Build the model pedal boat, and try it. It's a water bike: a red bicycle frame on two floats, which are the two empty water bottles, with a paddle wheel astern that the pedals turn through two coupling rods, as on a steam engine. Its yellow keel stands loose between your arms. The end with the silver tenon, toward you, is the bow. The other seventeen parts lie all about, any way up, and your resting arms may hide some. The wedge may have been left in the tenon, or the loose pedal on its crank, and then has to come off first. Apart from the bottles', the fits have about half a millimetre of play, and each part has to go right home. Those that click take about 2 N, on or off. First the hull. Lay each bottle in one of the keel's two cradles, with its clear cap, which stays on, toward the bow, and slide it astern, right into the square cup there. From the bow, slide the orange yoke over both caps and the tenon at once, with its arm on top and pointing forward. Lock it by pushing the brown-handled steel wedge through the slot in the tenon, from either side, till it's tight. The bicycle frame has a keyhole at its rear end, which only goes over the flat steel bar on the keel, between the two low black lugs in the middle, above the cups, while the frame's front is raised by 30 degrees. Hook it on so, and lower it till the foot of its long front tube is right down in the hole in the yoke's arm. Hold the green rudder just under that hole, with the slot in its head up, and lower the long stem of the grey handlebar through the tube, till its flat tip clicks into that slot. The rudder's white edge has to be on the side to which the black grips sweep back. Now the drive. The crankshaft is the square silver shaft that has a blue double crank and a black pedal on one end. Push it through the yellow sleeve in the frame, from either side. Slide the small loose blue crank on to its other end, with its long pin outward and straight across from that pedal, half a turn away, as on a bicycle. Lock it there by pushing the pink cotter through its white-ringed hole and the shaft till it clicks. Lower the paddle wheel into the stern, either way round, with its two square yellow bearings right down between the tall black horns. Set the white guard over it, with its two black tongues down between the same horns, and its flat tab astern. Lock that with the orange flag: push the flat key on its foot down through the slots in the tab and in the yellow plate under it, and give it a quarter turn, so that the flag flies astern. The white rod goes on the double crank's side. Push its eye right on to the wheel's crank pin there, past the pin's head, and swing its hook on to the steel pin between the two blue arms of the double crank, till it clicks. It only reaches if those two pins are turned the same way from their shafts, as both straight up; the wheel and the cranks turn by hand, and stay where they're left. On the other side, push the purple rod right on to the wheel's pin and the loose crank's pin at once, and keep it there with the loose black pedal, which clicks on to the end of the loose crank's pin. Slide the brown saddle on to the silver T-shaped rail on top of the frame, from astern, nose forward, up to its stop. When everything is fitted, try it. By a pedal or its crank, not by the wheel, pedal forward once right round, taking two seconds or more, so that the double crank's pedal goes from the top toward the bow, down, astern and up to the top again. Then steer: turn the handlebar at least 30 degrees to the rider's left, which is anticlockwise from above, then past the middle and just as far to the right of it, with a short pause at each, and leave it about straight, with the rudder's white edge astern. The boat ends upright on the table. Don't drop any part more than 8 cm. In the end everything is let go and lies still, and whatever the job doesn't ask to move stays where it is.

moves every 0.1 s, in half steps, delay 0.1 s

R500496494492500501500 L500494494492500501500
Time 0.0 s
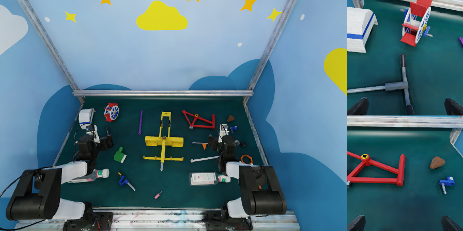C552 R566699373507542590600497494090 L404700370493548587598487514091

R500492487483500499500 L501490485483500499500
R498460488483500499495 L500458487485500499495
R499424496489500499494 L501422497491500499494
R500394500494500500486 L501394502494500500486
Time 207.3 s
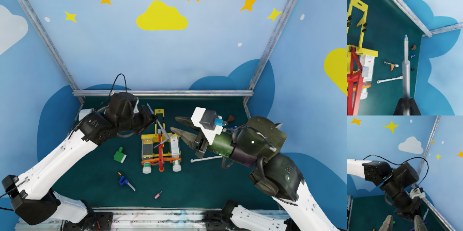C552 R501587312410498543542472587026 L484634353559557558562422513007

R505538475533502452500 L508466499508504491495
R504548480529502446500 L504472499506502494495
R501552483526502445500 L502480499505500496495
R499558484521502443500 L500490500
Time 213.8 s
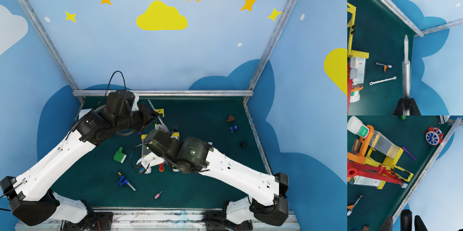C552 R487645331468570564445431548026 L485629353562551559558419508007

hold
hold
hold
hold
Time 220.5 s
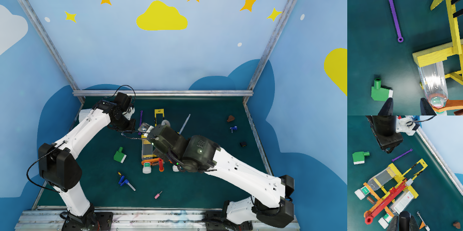C552 R489639333464564568559459569012 L445682368513596523598491480032

R503470510490530539490 L427600456457522529500
R503472510491528537490 L431592455459520524500
R503470510490530539490 L428594452459520522500
R505470509489532544490 L427594450458520520500
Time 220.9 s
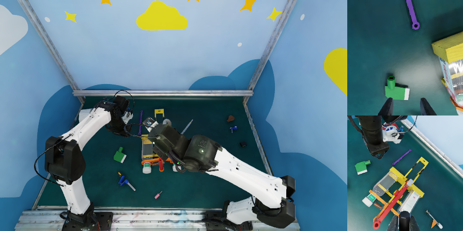C552 R489638333463562569572472563012 L437692367507599510596497471032

R505468509488536548490 L436598451460516519500
R505466509487538551490 L446600450463510516500
R506468511485538551490 L463576451471506514500
R504470511485538551490 L476552457478502509500
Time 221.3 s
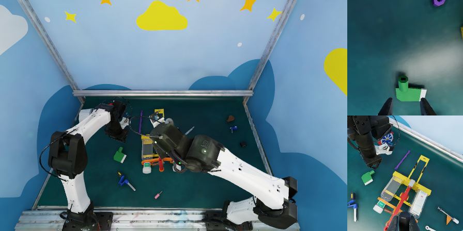C552 R490636334462560570584491553012 L430702365502600498593497465032

R504468511485538551490 L480532464482500508500
R503466510486538553490 L482528464482498508500
R506464511486538553490 L481528460480498509500
R508464510486538553490 L481528460480498509500
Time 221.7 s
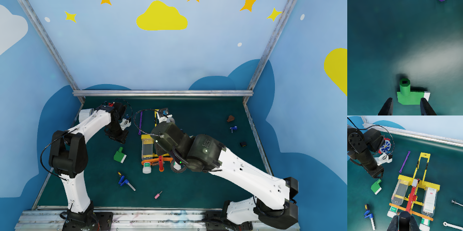C552 R490634334462559571592513538012 L429704365502600498593498463032

R508464510484538554490 L483528459480496509500
R506464511484538554490 L482528457480496509500
R506466511484538554490 L480528458478496509500
R508468510486536553490 L483524461480496509500
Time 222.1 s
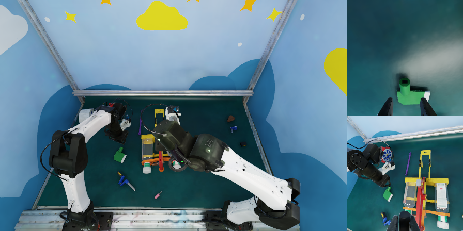C552 R490632335461557573591536521012 L429705364501600496593497463032

R508470510485536551490 L487518473485498507500
R508468510485536551490 L492508482491498505500
R508472510483536552490 L495502491
R508470510484536554490 L499498498
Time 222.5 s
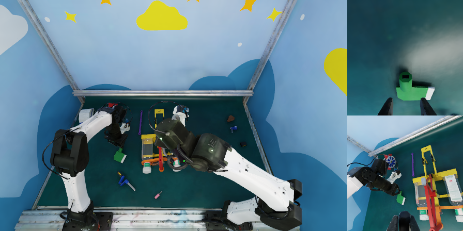C552 R491630335461554574583556503012 L427707360498599489593498463032

R508470510484536554490
R508468510486534553490
R508470510486534553490
R508470510484536554490
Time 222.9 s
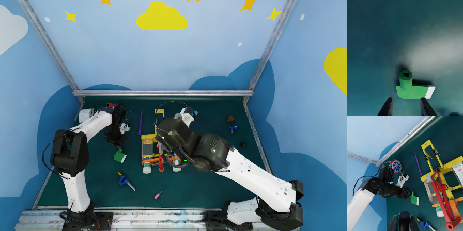C552 R491628335460552575567572485012 L427707360497599488593498464032

R506472511485534551490
R506472511486532549490
R506480511491524537490
R507488508494518527490
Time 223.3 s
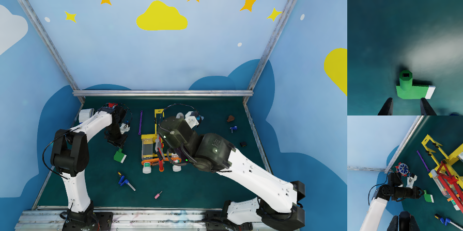C552 R492626336460550577548583470012 L427707360497599488593498464032

R507496508497512518490
R504506507499510511490
R502512508499508504490
R500510506499506503490
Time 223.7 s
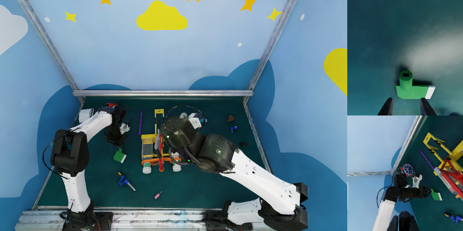C552 R493625336459548578538586467012 L427707360497599488593498464032

R500504506
R500504506
R500504506
R500504506
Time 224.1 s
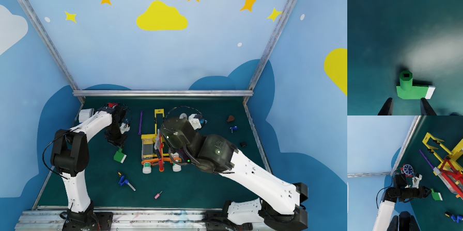C552 R493626336460548578537586466012 L427707360497599488593498464032

R500504506
R499506504
R499506504
R499506503
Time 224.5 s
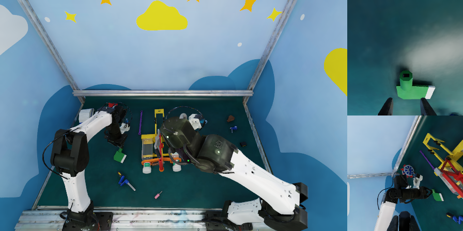C552 R493626337460548578536587466012 L427707360498599488593498464032

R499504503
hold
R498504501
R498504501
R498504501
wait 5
L499514503502500499500
L499526504504500499500
L499532504
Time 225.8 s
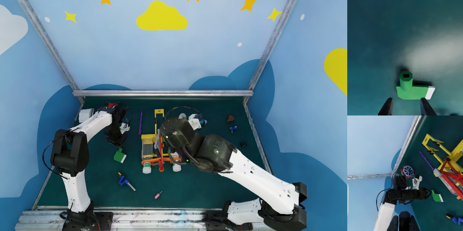C552 R493626337461548579536586465012 L427707361498599489593498464032

L498536494
L497534490
L496530489
L497526490
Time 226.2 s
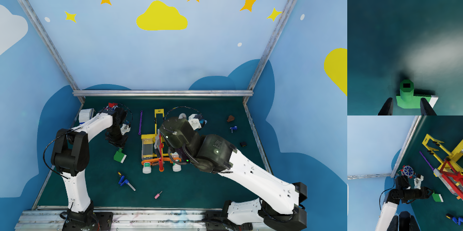C552 R493626337461548579536586465012 L427711361498600490593498464032

L497526490498500501500
L496526489
L496526487496500501500
L496522487
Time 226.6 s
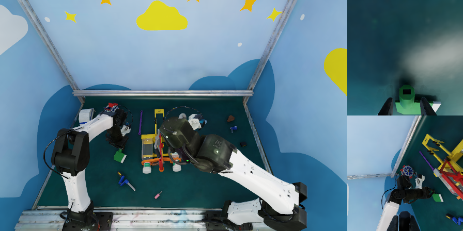C552 R493626337461548579536586465012 L427714360498600491593498464032

L496516489
L496514489
L496512489
L496512489
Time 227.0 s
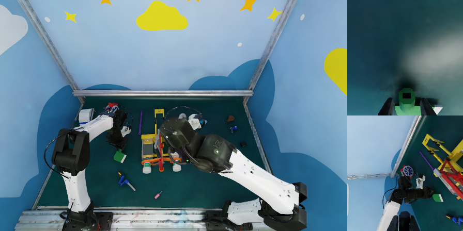C552 R493626337461548579536586465012 L427715360498600490593498464032

L496510489
L497508490
L496504495
hold
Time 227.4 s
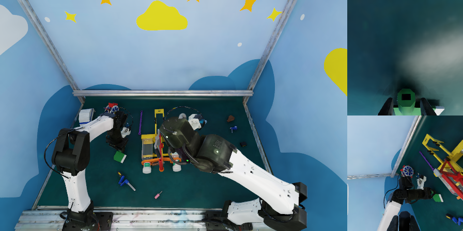C552 R493626337461548579536586465012 L426716359498599489593498464032

hold
hold
hold
L498500501498500501477
L498500501500500500477
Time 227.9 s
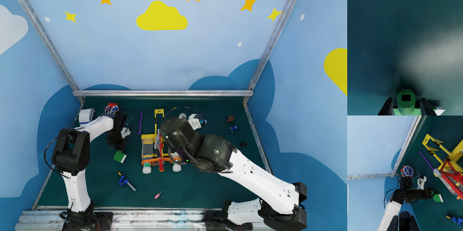C552 R493626337461548579536586465012 L426716359498599489593498464027

L500500500500500500487
L500500500500500500492
L500500500500500500493
L500500500500500500493
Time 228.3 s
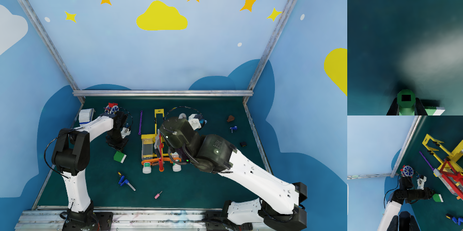C552 R493626337461548579536586465012 L426716359498599489593498464018

hold
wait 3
L497474499501502502490
L493450498501504504490
L487428513516506505490
